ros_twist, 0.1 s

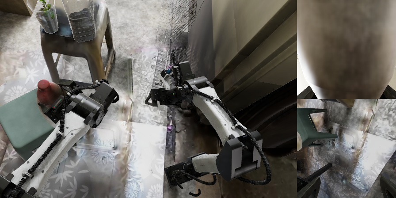R 297 -221 452, 21 44 -87, -10 -88 -46, 93. L 359 146 591, 70 62 -34, -66 75 2, 82. Camera 44 26 1244, 32 -25 -91, -30 -94 16

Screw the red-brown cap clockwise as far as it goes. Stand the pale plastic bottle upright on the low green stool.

right_twist: {linear: {x: 0.000, y: 0.000, z: 0.000}, angular: {x: 0.00, y: 0.00, z: 0.00}}
right_gripper: {position: 0.094}
left_twist: {linear: {x: 0.039, y: 0.079, z: 0.007}, angular: {x: -0.04, y: 0.00, z: 0.24}}
left_gripper: {position: 0.041}
